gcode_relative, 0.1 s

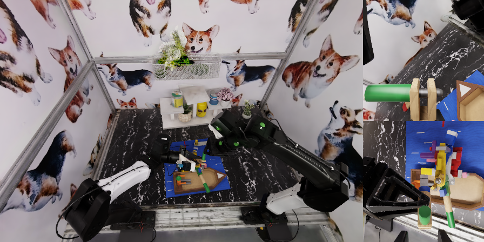R 184 -42 298, 25 42 -87, 14 -91 -40, 26. L 186 -3 223, -4 -97 -22, -70 19 -68, 19. Camera -145 74 863, 66 -1 -75, -3 -100 -2

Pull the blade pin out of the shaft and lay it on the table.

T1 G91 G1 X0.1 Y0.7 Z-4.2 A0.1 B0.0 C0.7 S27.2
T2 G91 G1 X0.0 Y0.0 Z0.0 A0.0 B0.0 C0.0 S0.0
